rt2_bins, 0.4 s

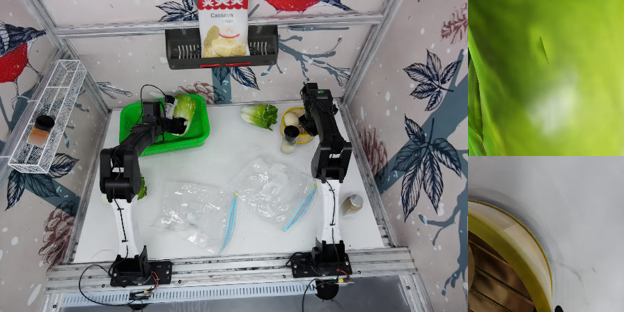R 513 -363 68, 10 -23 -97, -89 -46 2, 8. L 598 203 82, 66 -42 -62, -41 -90 17, 72. Camera -141 -18 969, 53 -1 -85, -4 -100 -2

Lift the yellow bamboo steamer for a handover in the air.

0 108 96 159 127 127 147 255 119 103 160 120 130 168 169
